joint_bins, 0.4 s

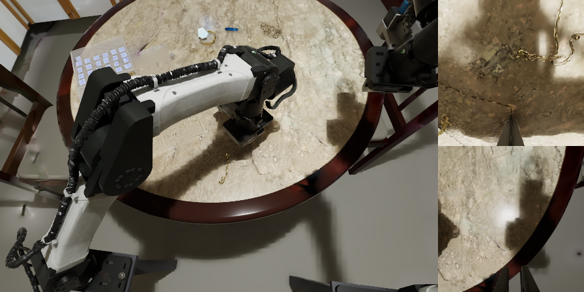R joints 8 102 94 -63 0 7, 400 -256 169, 32 4 -95, 1 -100 -4, 13. L joints -43 139 118 -69 1 -88, 341 -16 16, 0 -1 -100, 70 -71 1, 1. Camera 53 -7 549, 44 10 -89, 11 -99 -6

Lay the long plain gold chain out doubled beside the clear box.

128 128 128 128 128 128 34 128 128 127 129 128 128 0
